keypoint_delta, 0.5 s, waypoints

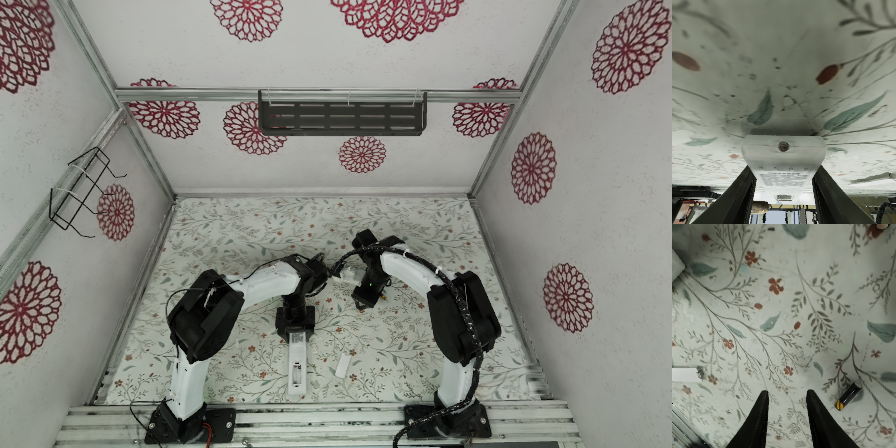R 86 858 402, -19 98 -7, 45 15 88, 36. L -96 896 309, 1 94 -35, 100 1 6, 49. Camera 915, 1 78 62, 100 -1 0

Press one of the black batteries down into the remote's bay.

R447502637437470504460494464 L501502499484502504512502507
